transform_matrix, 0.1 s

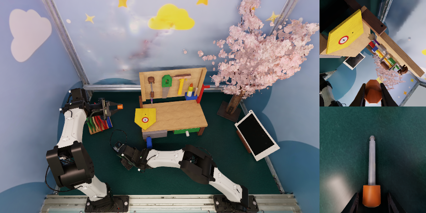R 228 247 14, 40 50 -77, 79 -62 1, 45. L 381 264 278, 46 -82 -35, 70 8 71, 22. Camera -124 68 897, 63 -1 -77, -1 -100 1
right matrix: 0.472 0.788 0.395 0.228 0.611 -0.616 0.498 0.247 0.636 0.006 -0.772 0.014; gripper: 0.045
left matrix: 0.548 0.701 0.456 0.381 0.571 0.085 -0.817 0.264 -0.611 0.708 -0.354 0.278; gripper: 0.022

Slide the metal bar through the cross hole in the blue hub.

right matrix: 0.473 0.788 0.394 0.229 0.604 -0.616 0.506 0.250 0.641 -0.001 -0.767 0.016
left matrix: 0.547 0.702 0.456 0.381 0.571 0.086 -0.817 0.264 -0.613 0.707 -0.353 0.278; gripper: 0.000
